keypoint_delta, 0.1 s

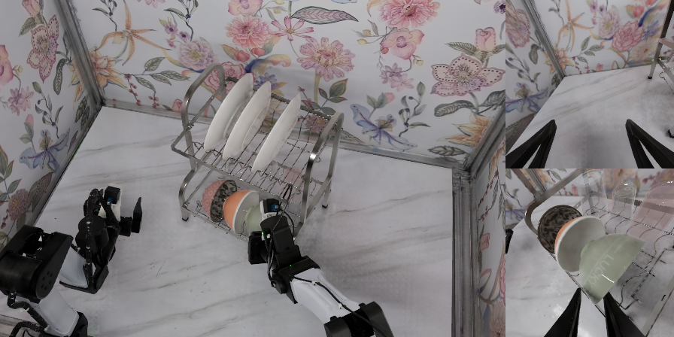R 16 1083 600, -30 62 73, 95 21 21, 29. L -339 1091 713, 11 16 98, 97 18 -14, 94. Camera 1204, 0 80 59, 100 0 0

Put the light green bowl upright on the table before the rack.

R500503499505502500496500498 L500500500
